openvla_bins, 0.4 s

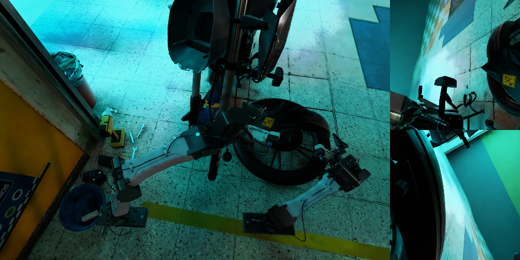R 657 48 1067, -13 -89 44, 47 -45 -76, 92. L 212 -31 694, 79 -30 54, -3 86 52, 92. Camera 1268, -1 -49 -87

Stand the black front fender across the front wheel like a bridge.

129 128 128 128 128 129 255 128 128 128 128 128 128 255
